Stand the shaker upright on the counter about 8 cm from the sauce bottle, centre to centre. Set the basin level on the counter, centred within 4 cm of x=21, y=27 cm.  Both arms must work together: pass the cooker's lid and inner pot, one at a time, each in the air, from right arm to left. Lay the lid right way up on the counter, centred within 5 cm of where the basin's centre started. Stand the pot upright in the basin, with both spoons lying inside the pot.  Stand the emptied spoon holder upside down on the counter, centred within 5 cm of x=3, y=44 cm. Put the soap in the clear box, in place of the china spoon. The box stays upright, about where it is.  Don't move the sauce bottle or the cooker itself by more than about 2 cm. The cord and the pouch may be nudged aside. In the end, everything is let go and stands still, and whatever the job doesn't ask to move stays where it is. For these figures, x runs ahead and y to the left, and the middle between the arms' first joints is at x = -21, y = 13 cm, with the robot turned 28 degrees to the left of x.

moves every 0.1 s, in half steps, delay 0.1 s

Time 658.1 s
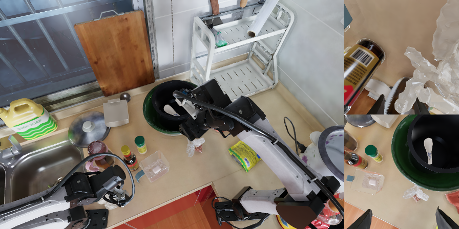C556 R510647343460583539571500571078 L437702318503581558423539449032

L498498500500500502492
L498496500502500502492
L498496500502500502492
L498498500502500502492
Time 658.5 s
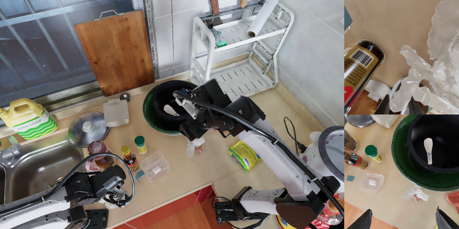C556 R510647343460583539571500571078 L437702318503582558423539449021

L498498500500500502492
L498498500500500502492
L498498500500500502492
L498496500502500502493
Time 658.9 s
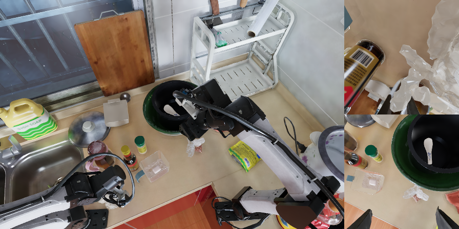C556 R510647343460583539571500571078 L437702318503582558423539449016

L498496500502500502495
L498498500502500502506
hold
hold
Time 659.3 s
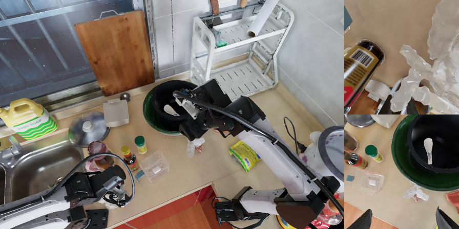C556 R510647343460583539571500571078 L437702318503582558423539449016

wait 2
L496498503
L496498503
L496498503
hold
L498498502
hold
L496498503
L496498503
L498498502
L499492510
L499486520
L502486528
L506486531
L510486529
L511486525
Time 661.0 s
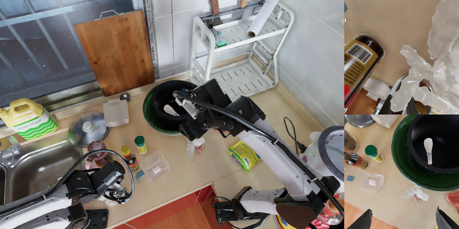C556 R510647343460583539571500571078 L436702321501582558424538448016

L511490523
L511492523
L509496523
L509496519
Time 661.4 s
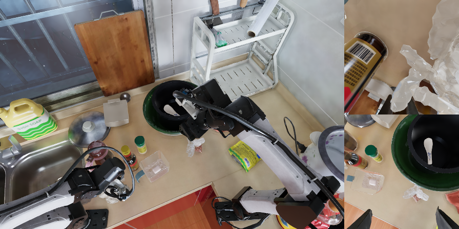C556 R510647343460583539571500571078 L437703324502581558423538449016

L506496513
L505496509
L505496507
L505494505
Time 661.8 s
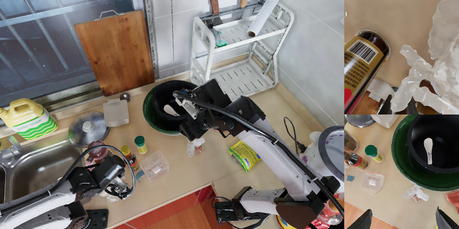C556 R510647343460583539571500571078 L437703325502581558423538449016

L505494505
L505494505
L505494505
L505494505
L505494505
L505494505
L505494505
L505494505
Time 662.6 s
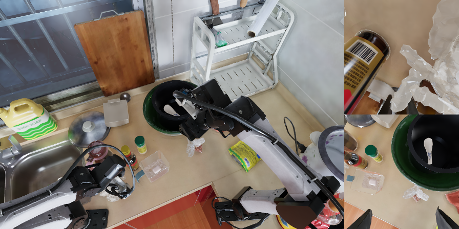C556 R510647343460583539571500571078 L437703325501582558423537449016

L503494504
L502496502
hold
hold
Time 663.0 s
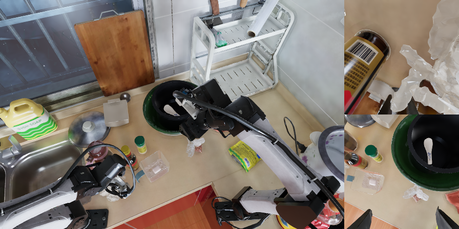C556 R510647343460583539571500571078 L437703326501582558422537449016

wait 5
L502498502500498498522
L502498502500500498522
L502498502500500498513
hold
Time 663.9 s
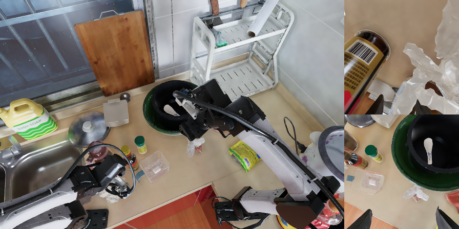C556 R510647343460583539571500571078 L437703326501582558422537449037

hold
hold
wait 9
L500486500
L500476498
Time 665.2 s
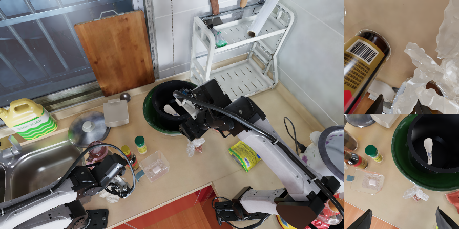C556 R510647343460583539571500571078 L437703326502582558423537449037

L497470496
L497470496
L497470496
L497470496
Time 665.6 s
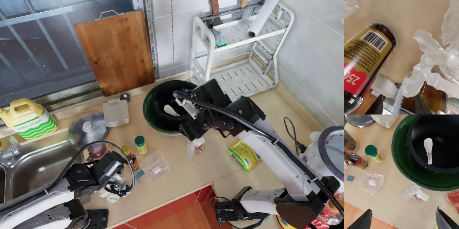C556 R510647343460583539571500571078 L437698326502582558423538449037

L497480496
L497490496
L497498494
L497500494
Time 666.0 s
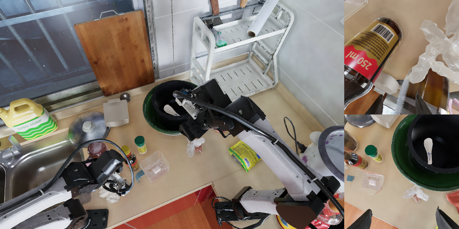C556 R510647343460583539571500571078 L437695326502581558423539449037

L497500494
L497502494
L497502494
L497502494
L497502494
L497502494
L497502496
hold
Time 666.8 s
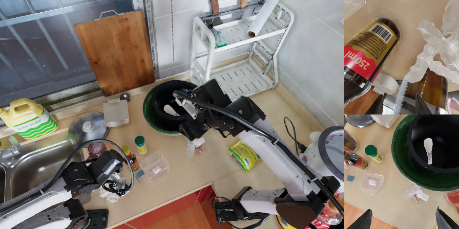C556 R510647343460583539571500571078 L437695326502582558423538449037

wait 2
L502502484
L504504471
L507506463502498500496
L505506465502494500500
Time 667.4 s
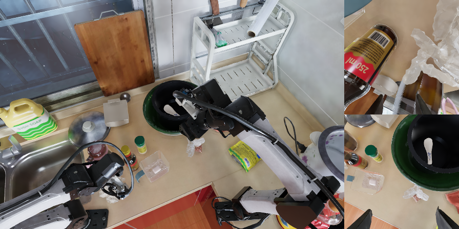C556 R510647343460583539571500571078 L438695322503583556421537451036

L499506480504492499500
L497512490504490499500
L496520497504492499500
L494526501502494502500
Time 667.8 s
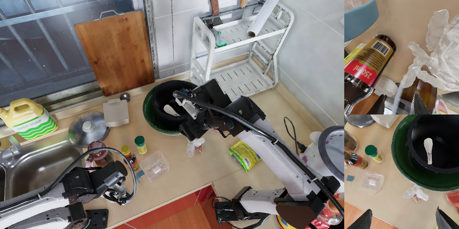C556 R510647343460583539571500571078 L440695319504582557423539450034

L490532503501496504500
L489532506501496506500
L487534506499498508500
L485536508499498510500
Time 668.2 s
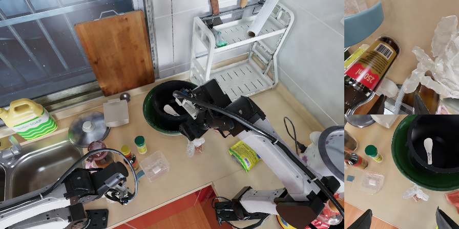C556 R510647343460583539571500571078 L441696320505581558424541450034

L483536508497498510500
L482532502497500510500
L484528498497500508500
L486524498497500508500
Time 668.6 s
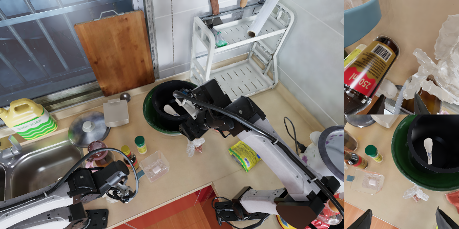C556 R510647343460583539571500571078 L441698321504581559424541449034

L488522498497500506500
L488522498497500506500
L488522498497500506500
L488522498497500506500
L487522496497500506500
L487522496497500506500
L489522495497500506500
L489522495497500506500
L487522496497500506500
L487522496497500506500
L487522496497500506500
L489522495497500506500
L487522496497500506500
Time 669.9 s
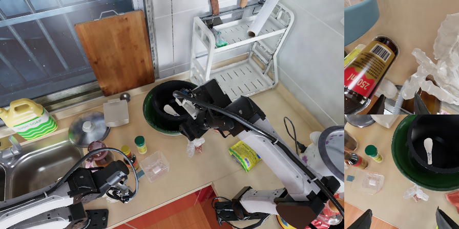C556 R511647343460583539571500571078 L440699321503581558424540449034

L490518497497500506500
L492516497
L492514497
L492514497
L492514497
L492514497
L492514497
L492514499
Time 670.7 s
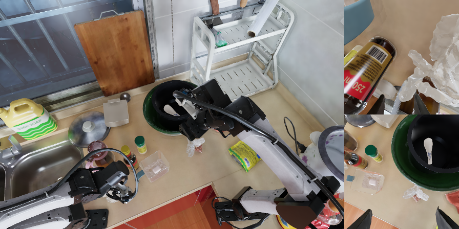C556 R511647343460583539571500571078 L440700321503581558423539449034

L494512499
L496508499
L496506499
L496506499
L498506498
L498506498500500502495
L496506499500500502495
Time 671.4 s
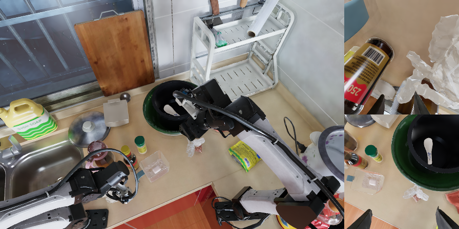C556 R511647343460583539571500571078 L439700321502582558423538449031

L496506499500500502492
L498504500500500500492
L498504500500500500492
L498502500500500500492
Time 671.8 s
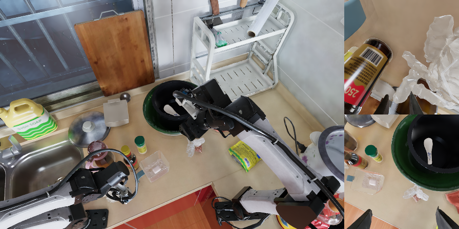C556 R511647343460583539571500571078 L439701321502582558423538449020

L498502500500500502492
L498502500500500500492
L498502500500500500494
L498502500500500500495
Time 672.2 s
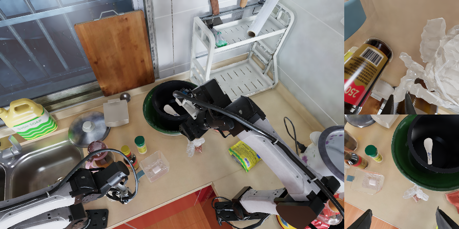C556 R511647343460583539571500571078 L439701321502582558423538449009

L498502500500500500495
L498502500500500500495
hold
hold
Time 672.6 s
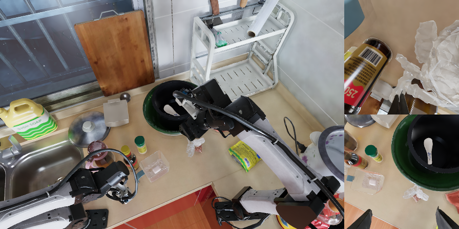C556 R511647343460583539571500571078 L439701321501582557423537449000

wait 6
L497498504
L493498511
L495482511
L497468504
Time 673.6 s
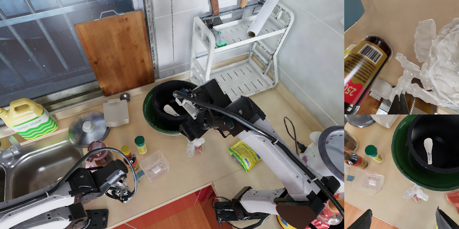C556 R511647343460583539571500571078 L438701322501582558424538448000

L502450500
L510432503
L513418488505500493500
L510412470505500493500
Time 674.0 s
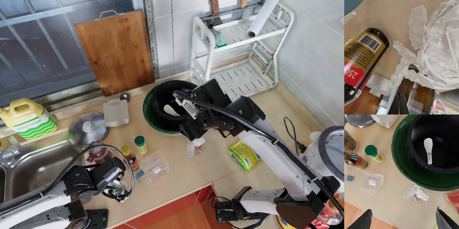C556 R511647343460583539571500571078 L435695320498583555422533448000

L510406470508488483500
L508400481510474472500
L504412497512462466500
L503424510513456462500
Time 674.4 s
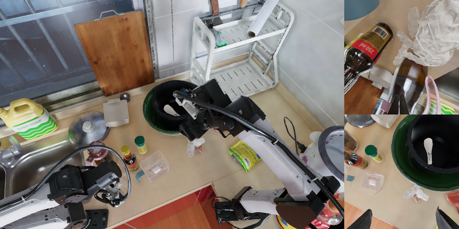C556 R511647343460583539571500571078 L435682315501583556427539444000

L502438518511454462500
L499444522509454462500
L497448527509454462500
L494452529509454462500
